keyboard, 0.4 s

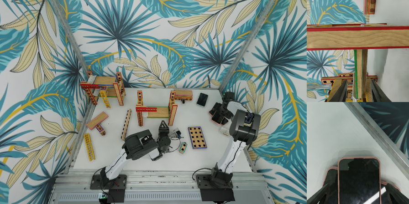R 546 856 583, 26 90 35, 78 2 -63, 92. L 79 808 453, -1 1 100, -1 100 -1, 37. Camera 896, 1 78 62, 100 -2 0

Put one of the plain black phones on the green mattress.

R> d1 f11
